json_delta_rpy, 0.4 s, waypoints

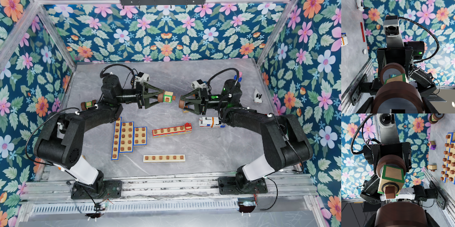R 280 -61 247, 0 100 -2, -8 -2 -100, 52. L 308 35 258, 2 -100 -1, 0 -1 100, 52. Camera -148 10 877, 51 -2 -86, -3 -100 1

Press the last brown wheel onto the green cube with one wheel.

{"right": {"position": {"x": 1.2, "y": 3.5, "z": 12.6}, "rotation": {"roll": 1.0, "pitch": -4.9, "yaw": 1.3}, "grip": 0.11}, "left": {"rotation": {"roll": -0.1, "pitch": -0.5, "yaw": 0.2}, "grip": 0.11}}
